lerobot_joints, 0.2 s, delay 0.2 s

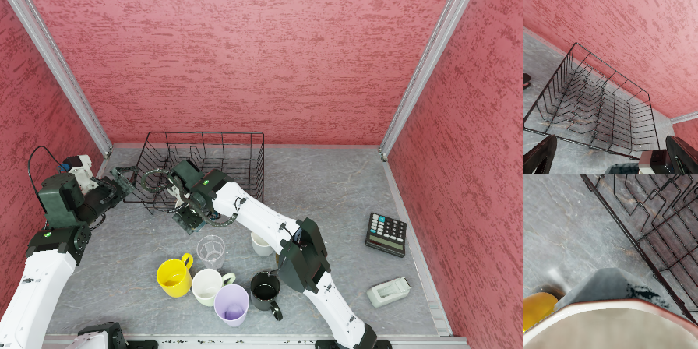R joints 53 132 132 -64 0 0, 331 130 145, 24 34 -91, 80 -60 -1, 79. L joints 8 60 51 -12 19 -36, 363 299 280, 92 -19 -34, 8 -77 63, 99. Camera -107 -58 879, 63 -1 -78, 0 -100 1
{"right_j1.pos": 52.7, "right_j2.pos": 131.8, "right_j3.pos": 131.9, "right_j4.pos": -64.3, "right_j5.pos": -0.3, "right_j6.pos": -0.2, "right_grip.pos": 79, "left_j1.pos": 7.9, "left_j2.pos": 59.6, "left_j3.pos": 50.8, "left_j4.pos": -11.7, "left_j5.pos": 18.9, "left_j6.pos": -35.9, "left_grip.pos": 100}

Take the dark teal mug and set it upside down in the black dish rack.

{"right_j1.pos": 49.3, "right_j2.pos": 117.4, "right_j3.pos": 122.4, "right_j4.pos": -54.4, "right_j5.pos": -5.9, "right_j6.pos": -0.8, "right_grip.pos": 38, "left_j1.pos": 6.9, "left_j2.pos": 61.7, "left_j3.pos": 54.7, "left_j4.pos": -14.7, "left_j5.pos": 24.8, "left_j6.pos": -42.5, "left_grip.pos": 100}
